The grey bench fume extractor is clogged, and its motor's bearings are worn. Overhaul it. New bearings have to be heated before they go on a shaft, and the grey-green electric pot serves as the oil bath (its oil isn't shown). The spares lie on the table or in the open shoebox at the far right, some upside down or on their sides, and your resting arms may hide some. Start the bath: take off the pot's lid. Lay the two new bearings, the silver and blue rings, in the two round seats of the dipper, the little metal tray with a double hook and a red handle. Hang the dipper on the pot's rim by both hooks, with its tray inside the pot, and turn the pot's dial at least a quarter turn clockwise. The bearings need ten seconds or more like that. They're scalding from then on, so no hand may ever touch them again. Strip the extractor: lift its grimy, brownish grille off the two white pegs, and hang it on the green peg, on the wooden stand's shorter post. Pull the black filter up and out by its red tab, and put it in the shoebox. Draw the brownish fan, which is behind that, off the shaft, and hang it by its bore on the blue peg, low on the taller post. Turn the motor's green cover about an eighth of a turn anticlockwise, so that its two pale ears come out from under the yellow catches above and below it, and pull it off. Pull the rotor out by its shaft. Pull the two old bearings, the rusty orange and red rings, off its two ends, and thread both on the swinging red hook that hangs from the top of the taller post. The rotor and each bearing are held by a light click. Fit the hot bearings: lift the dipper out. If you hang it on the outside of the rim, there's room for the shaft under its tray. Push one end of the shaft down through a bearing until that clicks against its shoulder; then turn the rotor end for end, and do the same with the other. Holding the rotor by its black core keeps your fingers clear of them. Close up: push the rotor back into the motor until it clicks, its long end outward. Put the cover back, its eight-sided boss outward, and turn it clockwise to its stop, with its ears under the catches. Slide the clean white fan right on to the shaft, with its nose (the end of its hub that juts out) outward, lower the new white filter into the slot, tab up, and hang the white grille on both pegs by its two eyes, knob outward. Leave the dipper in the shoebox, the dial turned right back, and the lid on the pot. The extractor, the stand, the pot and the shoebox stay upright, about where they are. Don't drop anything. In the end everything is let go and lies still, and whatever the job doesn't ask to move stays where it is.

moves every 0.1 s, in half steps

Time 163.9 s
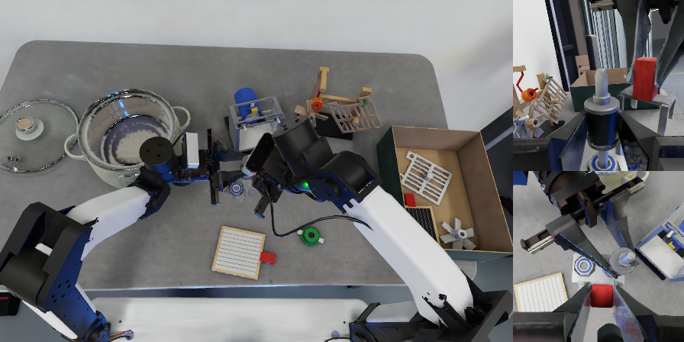C564 R508652319455582535549490587018 L507661329599499511511511401026

L497510497
L497512500
L497518500
L497518500
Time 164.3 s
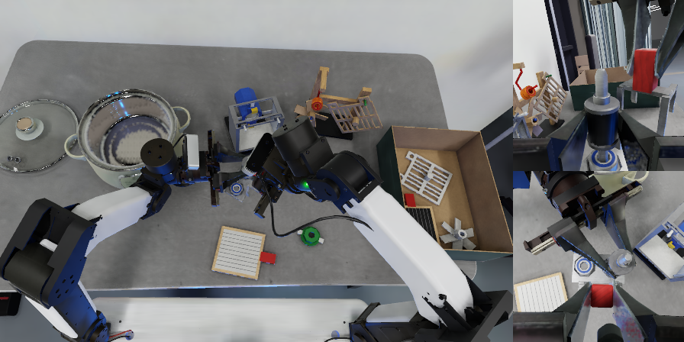C564 R508652319455582535549490587018 L507662330599498510510512401026

L497518500
L497520500
L496526501
L496530501
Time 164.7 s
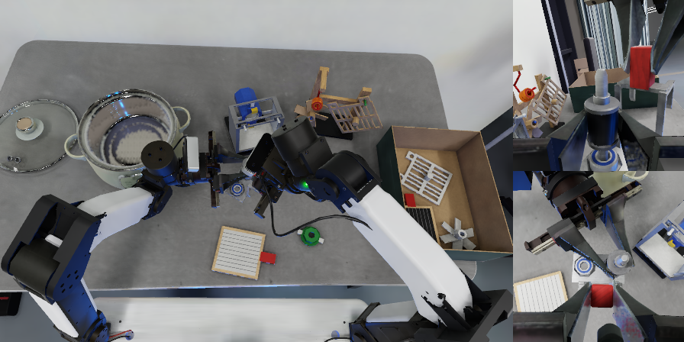C564 R508653319455583535549490587018 L507664329600497509509514401026

R499496499 L496532504493498504490
R499496499 L496530504494498503490
L497522503
L497522503
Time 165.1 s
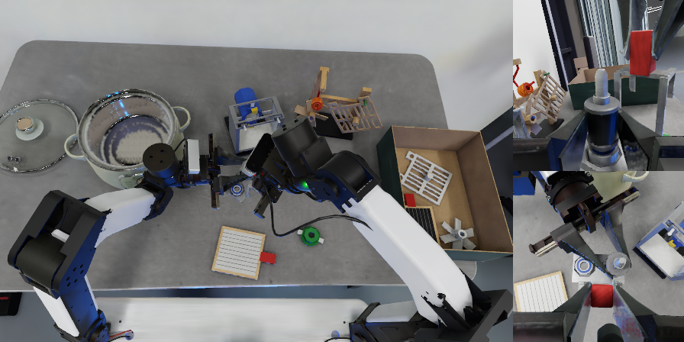C564 R508653319455583534549490587018 L507666330600497509509514401026

L497520503494498503490
R497496500 L496520504493496504490
R497496500 L496520504493496504490
L496520504493496504490
L496520504493496504490
L496518504493496504490
L496518504493496504490
L497520506493498504490
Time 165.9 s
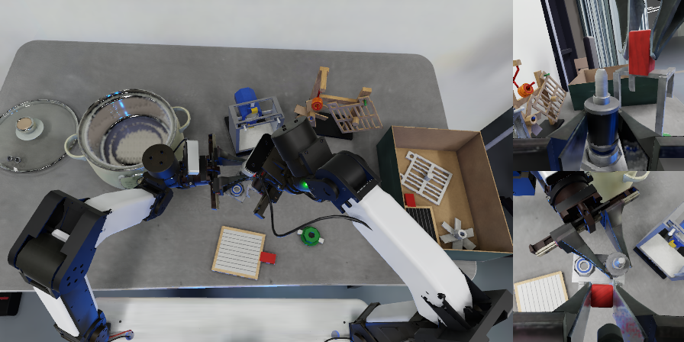C564 R508653319455583534549490587018 L507666329600497509509515402026

L497518506493498504490
L499518504493498504490
L499518504493498504490
L497518506493496504490
L497508503493498504490
L497496503493498504490
L497484500494498503490
L499472499
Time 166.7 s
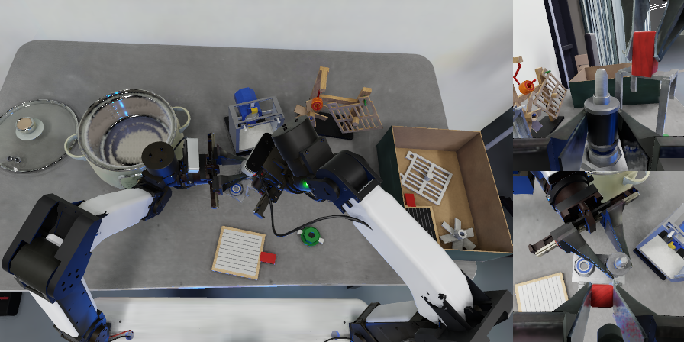C564 R507652319454582535549491587018 L506665330599499510511512401026

L500444494
R503506500 L500418489
R504512499 L488412481503504497490
R507516499497502494490 L472424480504504496490
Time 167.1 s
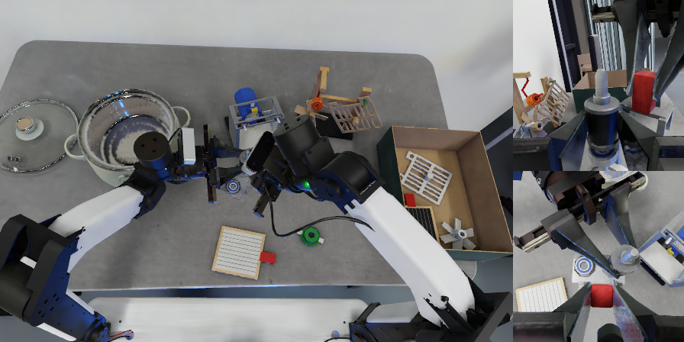C564 R507650319452580535548491587018 L505654329599500512512510401026

R510516499497502494490 L463456485
R508510500497502494490 L462476489
R507506502 L478488488
R504504501 L492486489504506499490
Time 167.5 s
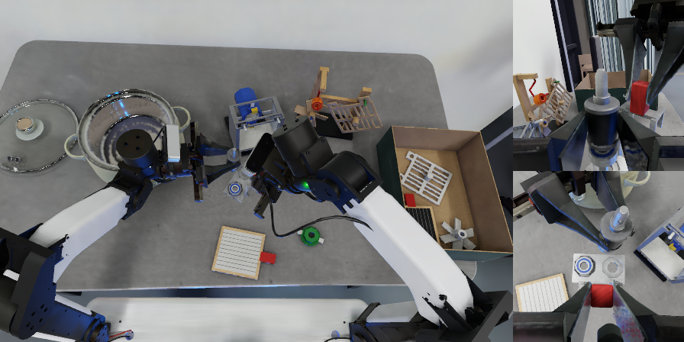C564 R507652319454582534549491587018 L499652328599500513513509401026

R503502500 L500482489504506499490
L500482492506504497490
L500480492507504496490
L500480492507504496490
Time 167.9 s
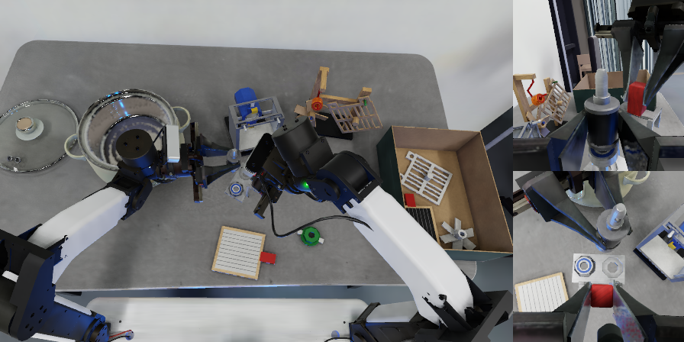C564 R508652319455582534549491587018 L499651328599500512512510401026

L500484494506504497490
L500490497
L501494499
L500498500
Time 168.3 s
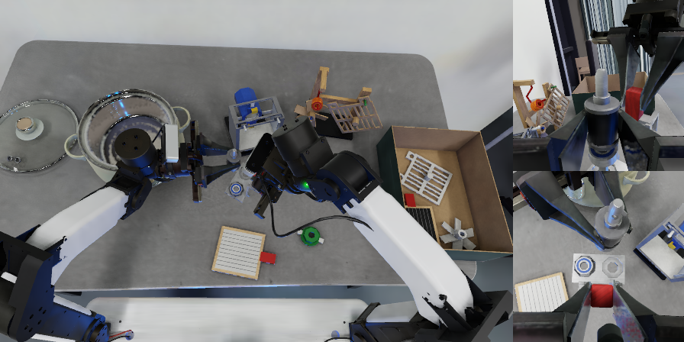C564 R508652319455582535549490587018 L499650327599499510510512401026

hold
hold
L499500499484500498490
L499502496469500497490
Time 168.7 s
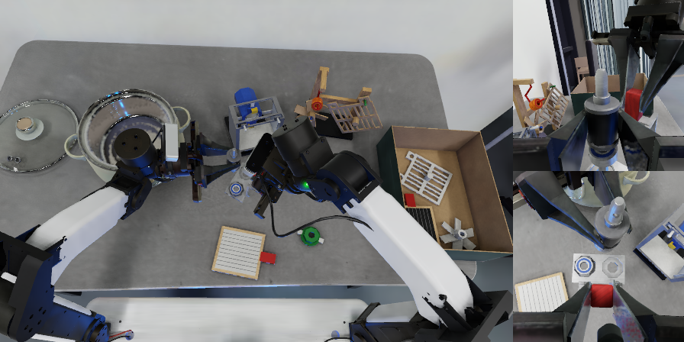C564 R508652319455582535549490587018 L499650327599499510510507401026

L497504494436500495490
L494510491411500491490
L496512490394502491490
L494512491391502491490
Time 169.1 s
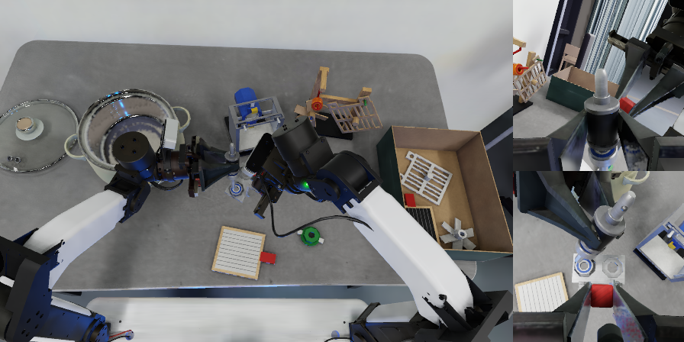C564 R508652319455582535549490587018 L498650325600499510508455411026

L494510491390502490490
L495512489388502491490
L495510489388500491490
L495508489390500490490
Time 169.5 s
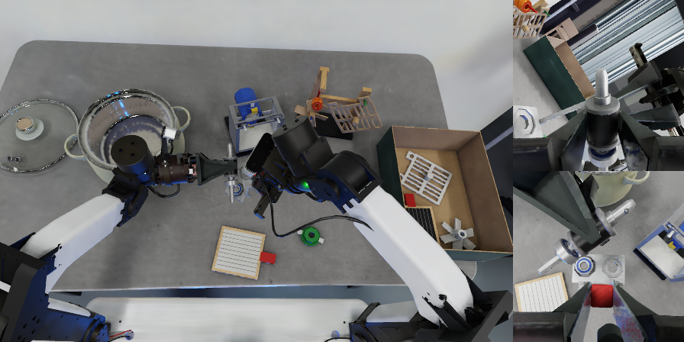C564 R508652319455582535549490587018 L498651323600500509504409459026

L493510490390500490490
L493510490390500490490
L493506490391500488490
L496508490390500490490
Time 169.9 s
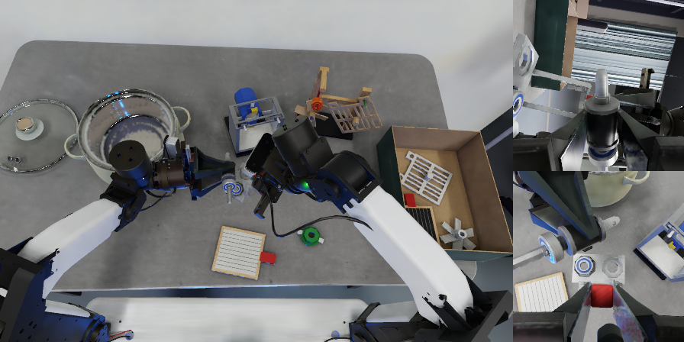C564 R508652319455582535549490587018 L497652321600500510497403526026

L496508490390500490490
L495508489391500491490
L495510489391500491490
L495510489393500490490
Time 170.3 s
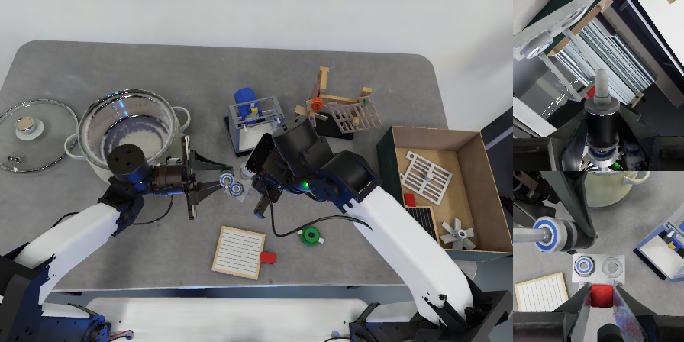C564 R508652319455582535549490587018 L496652319600500510492441580026

L494510491403498491490
L496508493415498493490
L514512497441498493490
L532520502460500497490
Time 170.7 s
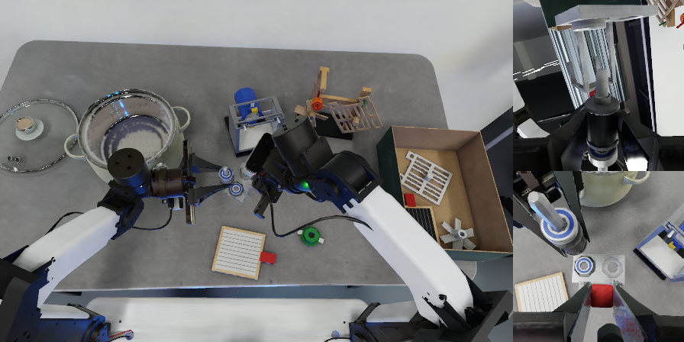C564 R508652319455582535549490587018 L497654319599500510490483598026

L532522505479500498490
L525518506492498500490
L513508504
L506504503
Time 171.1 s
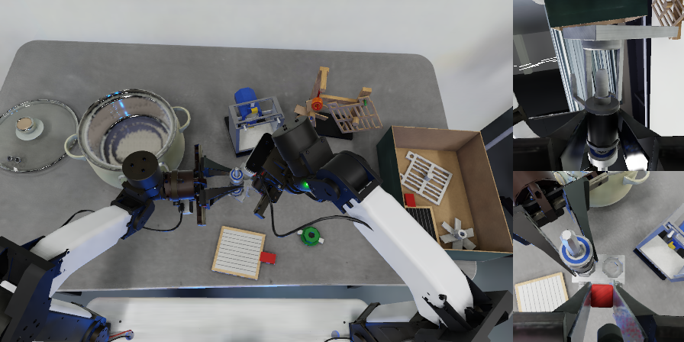C564 R508652319455582535549490587018 L501657319599501510490489599026

hold
hold
hold
hold
L501506501500502508490
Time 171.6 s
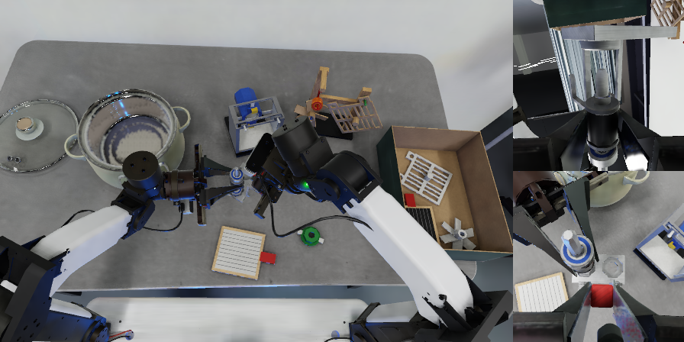C564 R508652319455582535549490587018 L501657319599501510490489599026

L501508501500504514490
L500514500498504513490
L497520497500502506490
L496520499
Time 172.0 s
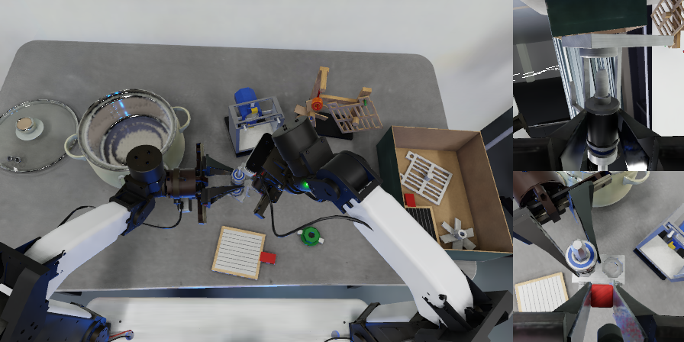C564 R508652319455582535549490587018 L501659320599507509491489599026

L497518500
L499518501
L497518500
L497518500
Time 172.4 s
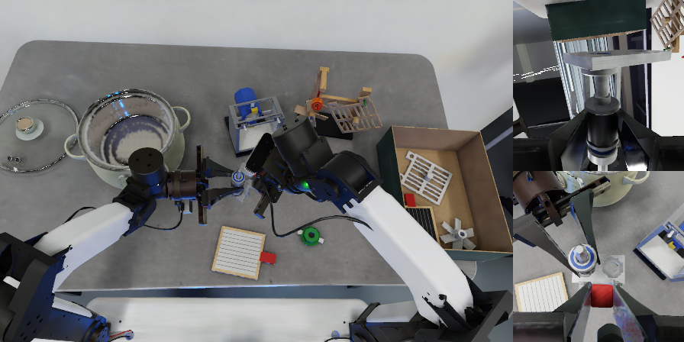C564 R508652319455582535549490587018 L501662320599507510491489599026

L497518500
L499518499
L497520500
L499520501
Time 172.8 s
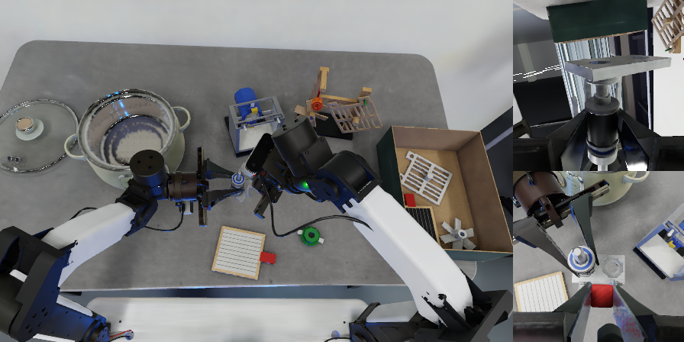C564 R508652319455583534549490587018 L501663320599506508492488599026

L497524503
L496528504
L496530504496498504490
L496520504
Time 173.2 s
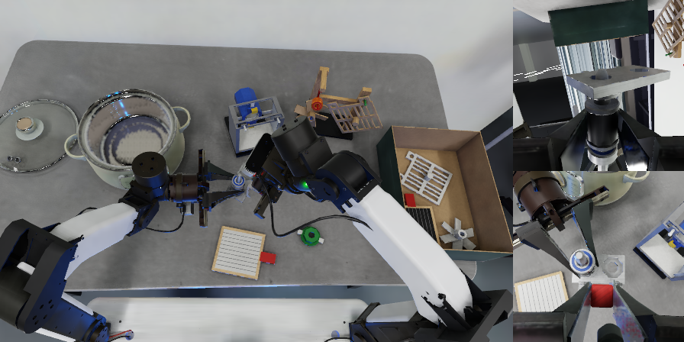C564 R508652319455583534549490587018 L501666320599506508493488599026

L496510501
L496510501
L496510501
L496510501
L496510501
L497510500
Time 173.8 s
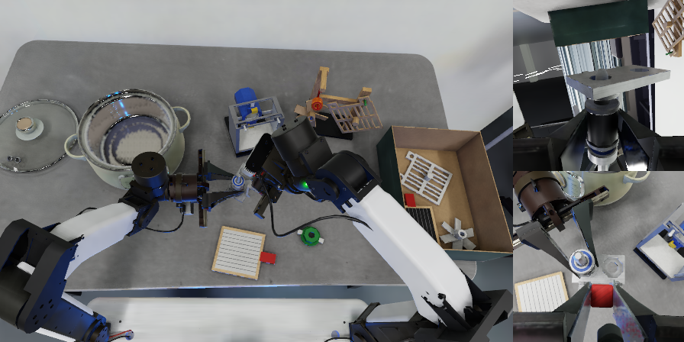C564 R508652319455582534549491587018 L501666320600506508493487599026

L499510501
L497508503
L497508503
L499508501
L499506501
L500506503
L500506503
L499496501
L499488501
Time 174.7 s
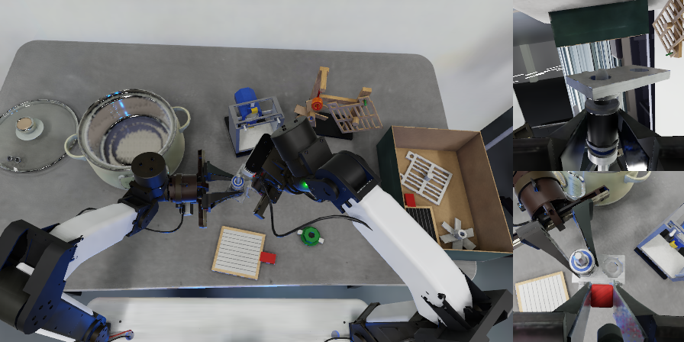C564 R507653319455583534549491587018 L501666320599507508493488599026

L500476500
L501464499
L502442493
R503504503 L503420489507504496490
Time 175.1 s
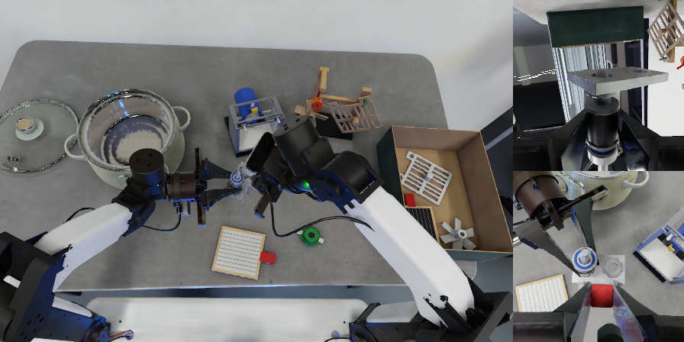C564 R507651319453581535549490587018 L500663321599510511489493599026

R503510500 L479426484509506494490
R503512500 L452442482509506494490
R503510500 L452462482509508494490
R503510500 L468470481509510494490
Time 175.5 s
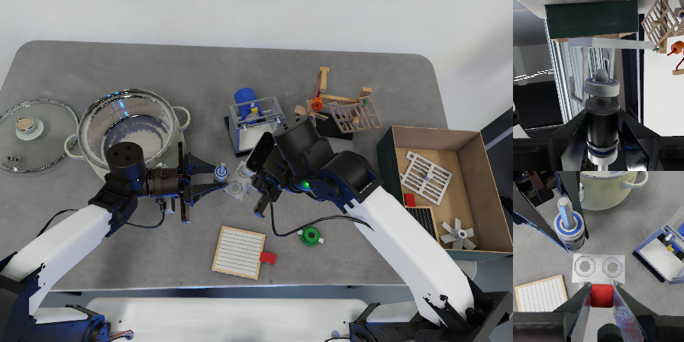C564 R507651319454581535549490587018 L492657320599510513488493599026

R504508499 L488474481510510496490
R501504499 L499474484511510495490
L506474486511510495490
L506472486511508495490
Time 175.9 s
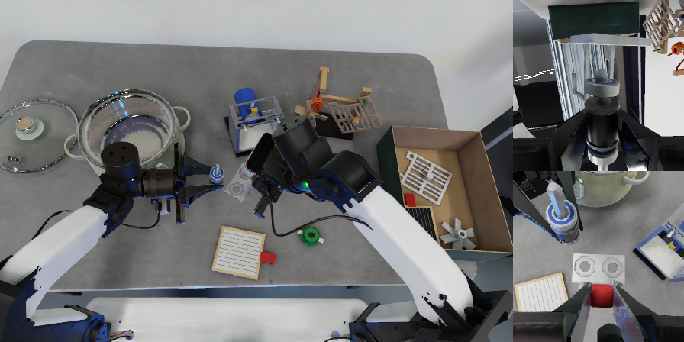C564 R508652319455582535549490587018 L490657320599511512489493599026

L504472487511508495490
L506472489511508495490
L506478492509506494490
L504484493507504496490
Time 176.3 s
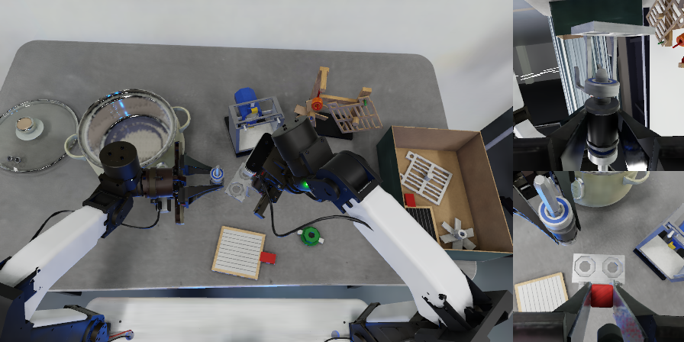C564 R507652319455582535549490587018 L491655318599508510491489599026

L501490496
L501496499
hold
hold
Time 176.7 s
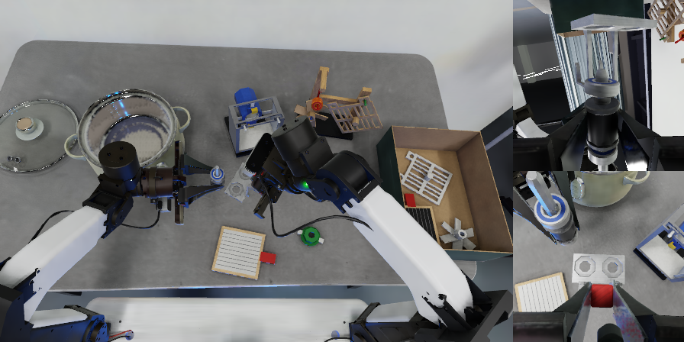C564 R507652319455582534549491587018 L491654318599507509492488599026

hold
hold
R523502500500516500490
R544502499500532503490
R575502500499556504490
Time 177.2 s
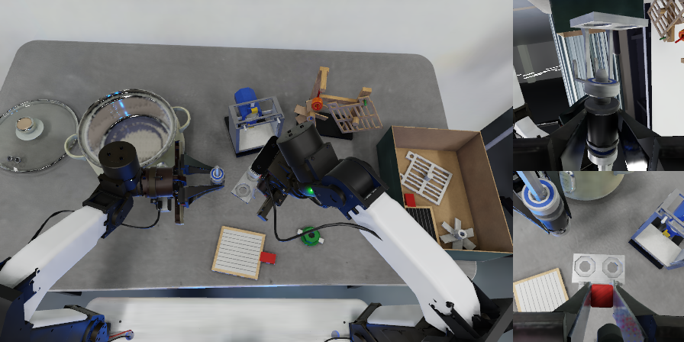C564 R512653318459582539558491581018 L491654318599507509492488599026

R590498502500570506490
R602500502498578507490
R606502500498580507490
R609504498498582507490
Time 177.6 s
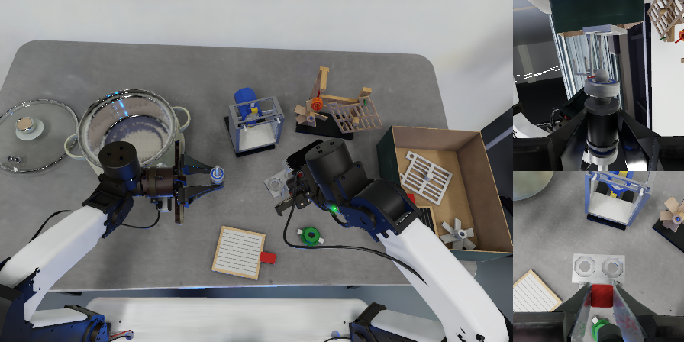C564 R531652318478581554589493546018 L491654318599507509492488599026

R609504498497582506490
R609504498497582506490
R609506495497582506490
R612506492499582504490
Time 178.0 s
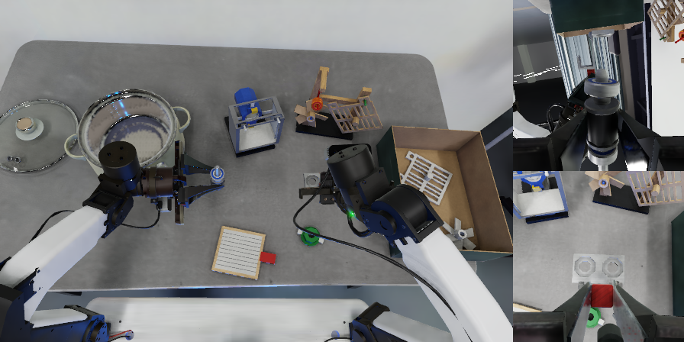C564 R549653318503582557600497498018 L491654318599507509492488599026

R613504491499582504490
R612504489500582503490
R612502489500580503490
R610502491499580501490
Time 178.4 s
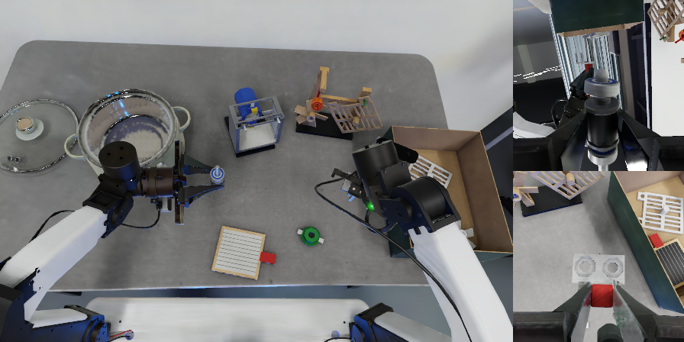C564 R569654317527584548587500450018 L491654318599507509492488599026

R611502488499580501490
R609502486499580501490
R609500483499580501490
R608500485497580500490
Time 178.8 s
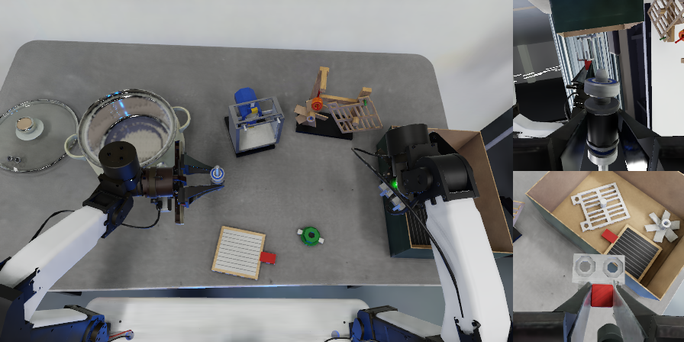C564 R589654316544585528552501415018 L491654318599507509492488599026

R608502482496578501490
R605502482496576501490
R601502480496574501490
R570522483496554499490
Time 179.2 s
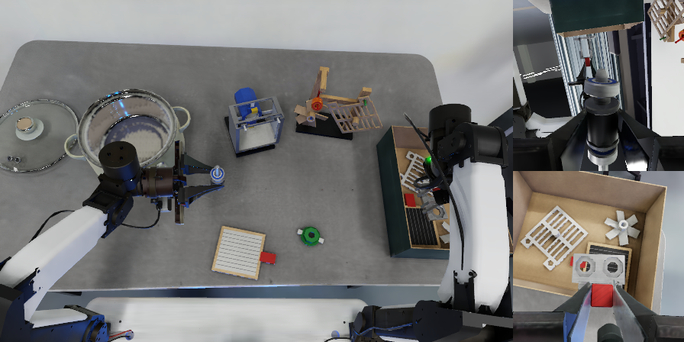C564 R607655315549587505508501400018 L491654318599507509492488599026

R543544484496536499490
R520560489497518497490
R513568496499508496490
R507554496
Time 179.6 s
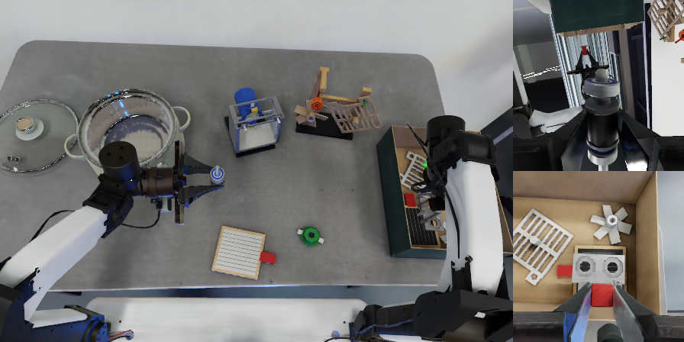C564 R610667313549587498497499400018 L491654318599507509492488599026

R509536497
R509516494
R507504493
R506498492
